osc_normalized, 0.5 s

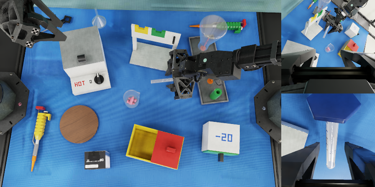R 98 -93 18, 12 30 -95, -98 -13 -16, 32. L 106 187 319, 2 -75 -67, -82 -39 41, 51. Camera -180 4 819, 27 0 -96, 3 -100 1

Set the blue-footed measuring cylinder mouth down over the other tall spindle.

[0.003, -0.002, 0.012, 0.000, 0.000, 0.000, 1.00, 0.000, 0.000, 0.000, 0.000, 0.000, 0.000, -0.53]
